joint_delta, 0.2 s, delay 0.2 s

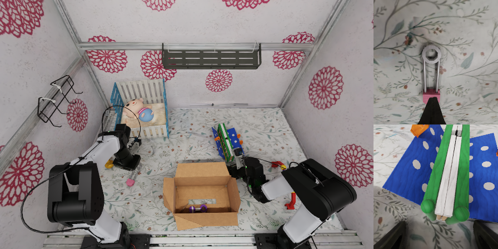R joints 22 102 19 50 1 1, 340 -167 16, 79 30 -54, 36 -93 0, 91. L joints 3 97 64 -57 2 18, 291 313 67, 1 -3 -100, -26 -97 2, 0. Camera -57 52 803, 64 1 -77, -1 -100 -1

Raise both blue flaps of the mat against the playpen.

R508552534545541518501 L503504498490484512501
